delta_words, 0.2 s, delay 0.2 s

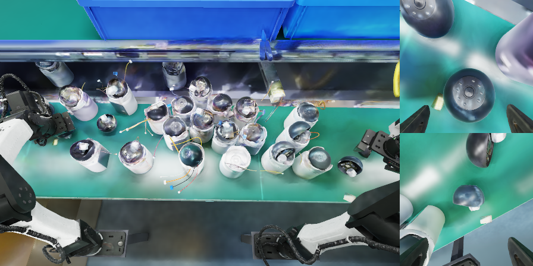R 525 667 204, 4 100 5, 81 0 -59, 93. L -519 765 346, -17 91 37, 91 0 42, 89. Camera 825, 0 92 39, 100 0 0

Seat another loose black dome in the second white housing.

R right 0 tipaway 0 open 1 L down 18 away 7 tipaway 0 open 1
